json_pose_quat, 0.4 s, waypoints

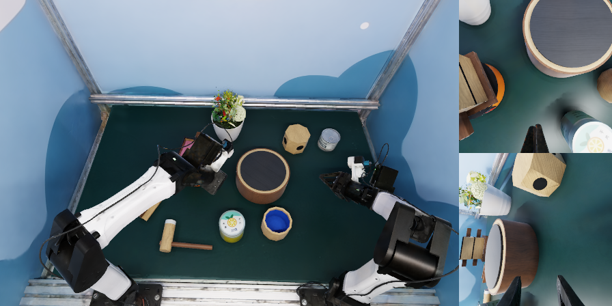R 368 -320 93, 63 62 -47, -2 -59 -80, 36. L 318 51 177, 40 -32 -86, -62 -79 1, 0. Camera -80 7 901, 56 1 -83, 3 -100 1
{"right": {"position": [0.368, -0.320, 0.093], "rotation": [0.422, -0.844, 0.156, -0.293], "gripper": 0.036}, "left": {"position": [0.318, 0.051, 0.177], "rotation": [0.090, 0.911, -0.315, 0.249], "gripper": 0.000}}

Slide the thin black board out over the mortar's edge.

{"right": {"position": [0.292, -0.277, 0.100], "rotation": [0.596, -0.739, 0.222, -0.223], "gripper": 0.035}, "left": {"position": [0.432, -0.018, 0.144], "rotation": [0.078, 0.918, -0.311, 0.232]}}
